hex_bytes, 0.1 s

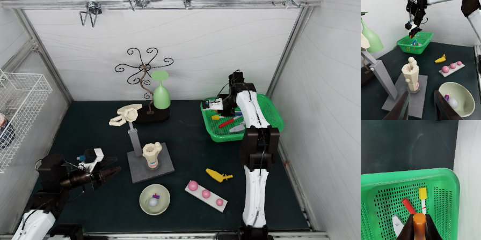R 182 728 680, -29 87 40, -6 -43 90, 16. L -227 653 353, 85 19 49, 49 5 -87, 38. Camera 878, 0 76 65, 100 0 0

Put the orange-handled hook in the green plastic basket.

7E480A8107F87F27F7FFF800800800800800800959
